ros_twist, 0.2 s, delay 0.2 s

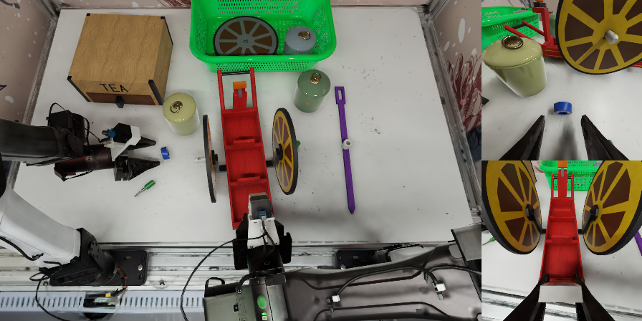R 90 -28 108, 78 11 -62, 12 -99 -3, 32. L 260 216 33, 23 -87 -43, -96 -27 4, 50. Camera -1 0 700, 34 0 -94, 0 -100 0

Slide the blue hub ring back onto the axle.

right_twist: {linear: {x: 0.000, y: 0.000, z: 0.000}, angular: {x: 0.00, y: 0.00, z: 0.00}}
right_gripper: {position: 0.000}
left_twist: {linear: {x: 0.006, y: -0.027, z: -0.014}, angular: {x: 0.00, y: 0.00, z: 0.00}}
left_gripper: {position: 0.050}
